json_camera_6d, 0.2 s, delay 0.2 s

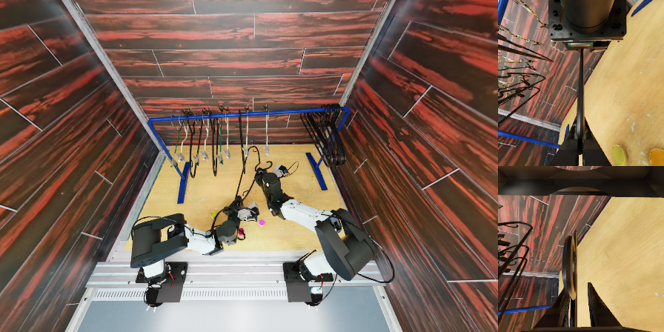R 57 27 771, -22 -55 81, 50 64 58, 25. L -47 151 713, 16 -76 62, 50 61 61, 2. Camera 796, 0 -62 -79
{"right": {"position": [0.057, 0.027, 0.771], "rotation": [0.835, -0.533, -0.137, 0.504, 0.643, 0.577], "gripper": 0.025}, "left": {"position": [-0.047, 0.151, 0.713], "rotation": [0.848, -0.215, -0.484, 0.504, 0.608, 0.614], "gripper": 0.002}}

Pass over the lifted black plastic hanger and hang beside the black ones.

{"right": {"position": [0.053, 0.022, 0.770], "rotation": [0.837, -0.533, -0.123, 0.495, 0.644, 0.583], "gripper": 0.000}, "left": {"position": [-0.047, 0.151, 0.713], "rotation": [0.850, -0.213, -0.482, 0.501, 0.609, 0.615], "gripper": 0.000}}
